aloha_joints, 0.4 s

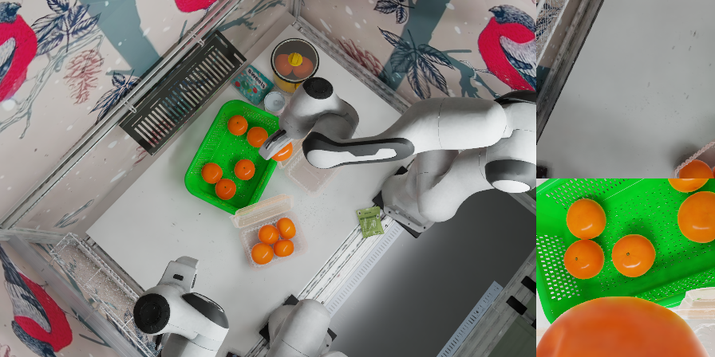R joints 36 -21 -11 -147 20 136 62, 394 -84 329, 5 36 -93, -8 -93 -36, 70. L joints 12 -46 4 -143 2 97 34, 299 396 452, 0 0 -100, 42 -91 1, 0. Camera 211 190 1523, 12 -14 -98, -74 -67 1
[0.206, -0.799, 0.065, -2.491, 0.042, 1.698, 0.598, 0.00, 0.628, -0.363, -0.190, -2.558, 0.347, 2.377, 1.086, 0.89]

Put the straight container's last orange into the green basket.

[0.206, -0.799, 0.065, -2.491, 0.042, 1.698, 0.598, 0.00, 0.634, 0.079, -0.138, -2.303, 0.286, 2.596, 1.281, 0.84]
